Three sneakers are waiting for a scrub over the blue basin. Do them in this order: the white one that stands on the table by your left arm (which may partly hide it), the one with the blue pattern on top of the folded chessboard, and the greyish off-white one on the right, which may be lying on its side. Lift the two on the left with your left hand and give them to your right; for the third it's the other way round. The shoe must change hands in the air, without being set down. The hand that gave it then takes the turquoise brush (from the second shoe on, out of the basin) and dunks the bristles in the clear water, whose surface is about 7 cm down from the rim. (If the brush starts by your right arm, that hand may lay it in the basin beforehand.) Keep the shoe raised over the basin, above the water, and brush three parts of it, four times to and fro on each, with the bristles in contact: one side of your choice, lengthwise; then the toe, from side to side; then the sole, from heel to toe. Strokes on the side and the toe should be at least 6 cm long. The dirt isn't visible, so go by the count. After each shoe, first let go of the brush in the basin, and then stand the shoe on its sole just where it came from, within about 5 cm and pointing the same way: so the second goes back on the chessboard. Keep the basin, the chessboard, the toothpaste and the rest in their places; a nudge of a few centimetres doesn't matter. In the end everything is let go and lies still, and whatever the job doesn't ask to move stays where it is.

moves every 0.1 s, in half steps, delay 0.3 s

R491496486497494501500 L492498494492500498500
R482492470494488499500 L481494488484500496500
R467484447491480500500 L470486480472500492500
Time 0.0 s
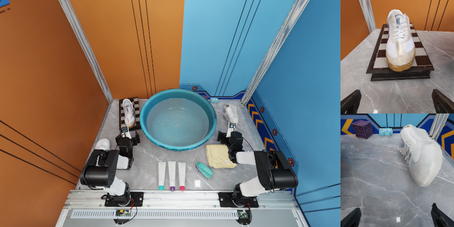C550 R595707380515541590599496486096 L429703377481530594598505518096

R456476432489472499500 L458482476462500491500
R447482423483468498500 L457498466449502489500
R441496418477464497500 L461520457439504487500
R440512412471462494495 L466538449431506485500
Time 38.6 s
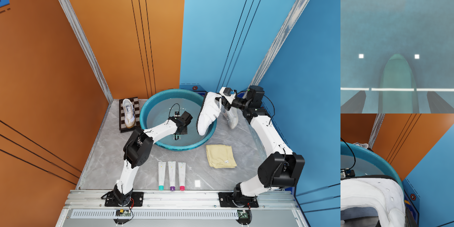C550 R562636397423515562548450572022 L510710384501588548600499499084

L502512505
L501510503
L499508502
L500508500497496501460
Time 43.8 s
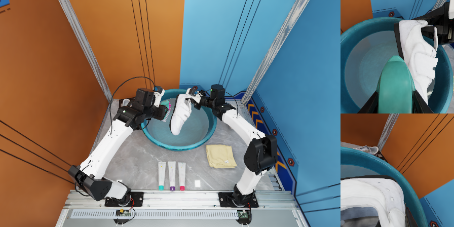C550 R521647405420522556539449577022 L493638371551558563584481449044

R487454511512506506490 L527460500522512484490
R494456511512506506490 L525454499522510484490
R497456510512506506490 L523462499520510488490
R497456510512504506490 L522468498517510489490
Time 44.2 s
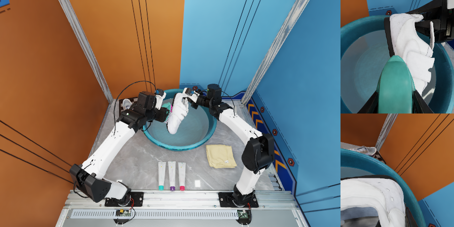C550 R519646407421522558540447575022 L495644373553558562583481448044

R497456510511504506490 L519468498517510489490
R496460507510502507490 L518470500517508489490
R498470504506502505490 L516468499515508488490
R499486502 L515464497515508488490
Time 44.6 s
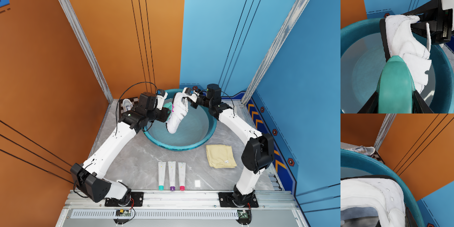C550 R519644408422520559542446573022 L497645374554556563582481446044

R498492499 L514464494514508489490
R496492498 L513466493514508491490
R497494496 L513466493512508490490
R497496496 L514466491512508490490
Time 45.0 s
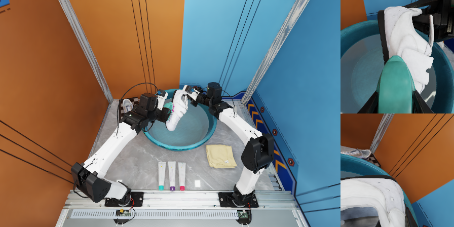C550 R519641409423517561544444571022 L498645375555554564582481446044

R497498496 L512470490511508492490
R497500496 L508474493508508493490
L504480497506504497490
L502488501
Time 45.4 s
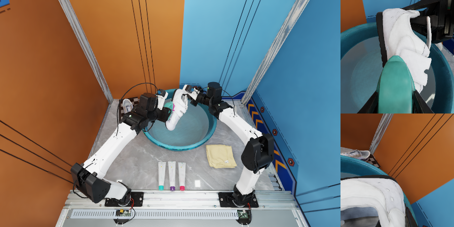C550 R518640408423516561544445571022 L499643374557552564581481444044

L499496502
L496498503
hold
hold
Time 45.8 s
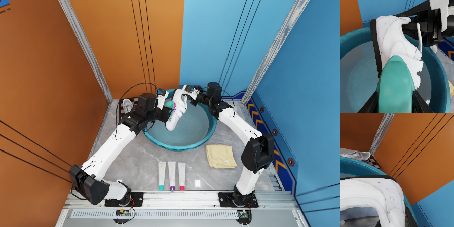C550 R518640408422516561544445571022 L500641373559549564579480442044

hold
hold
L511512506498500504490
L520524513496500507490
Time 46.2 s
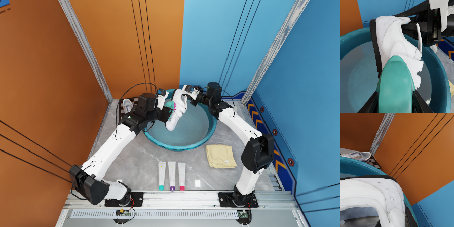C550 R518640408422516560544445571022 L500641373559549564579481442044

L526514541495500509490
L530506568494500508490
L526496588494498508490
L516506565492498507490
L511494575493494505490
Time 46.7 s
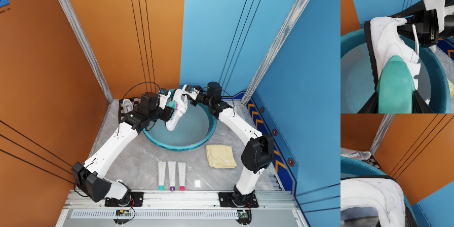C550 R518640408422516561544444571022 L504640377560549563578482440044

R497500496 L511476587496492503490
R497500496 L500492547497492501490
L481530488496492503490
L466562435492494503490
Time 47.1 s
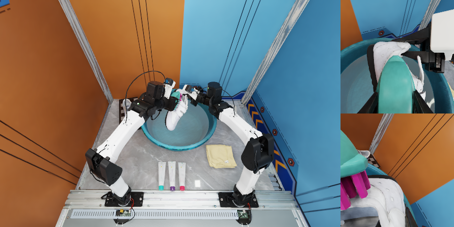C550 R519640408422516561543444571022 L509632390560547565578483440044

L469542439495494502490
R500494500 L476536447497494501490
R499494502 L484538449497498501490
R500494500 L482558439492498503490
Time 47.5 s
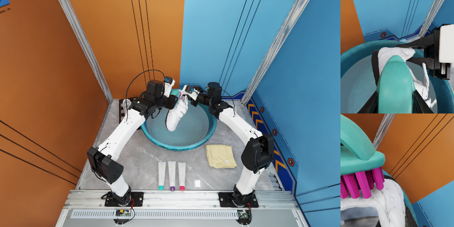C550 R519641408422518560543445572022 L505637385558549565579483441044

L485544451494498503490
L498522499492498503490
L514502548492498503490
L522494579491498504490
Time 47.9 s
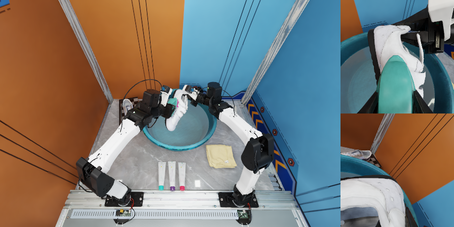C550 R518641408422517560543445571022 L503642376559549564578484440044

L517504567488498505490
L511494574491496504490
L512478585495494502490
L501494546497494501490
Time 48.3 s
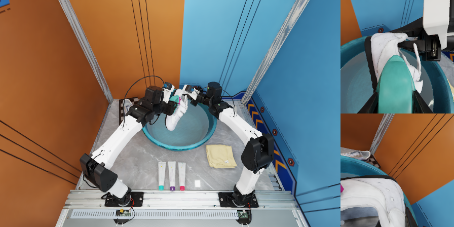C550 R519640409422517561544445571022 L507636385559548565578484440044

L484530487496494500490
L468562432492494503490
L471542438495494502490
R500494500 L477536445496496500490
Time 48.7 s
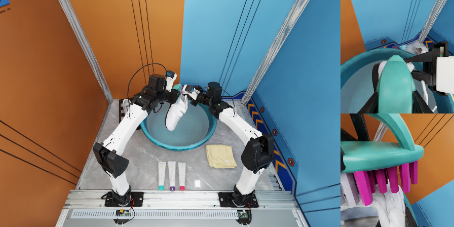C550 R518641408422517560543445571022 L509632393559546566579484441044

R500496500 L486540450496498500490
L482560439492498503490
L485546451492498503490
L498522499492498503490
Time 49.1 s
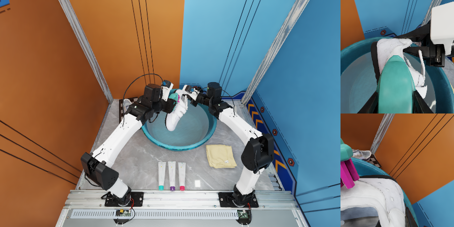C550 R518641408422517560544445571022 L504639381559548565579484441044

L512504547491498504490
L521496576488498505490
L518506566488498505490
L511492574492496503490
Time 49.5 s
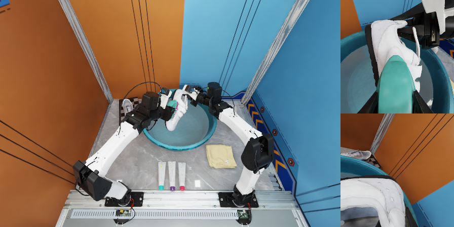C550 R518641408422517560544445571022 L504640377559549564578484440044

L512476585495494502490
L504492545497494501490
L484528487496494500490
L468564432491494504490
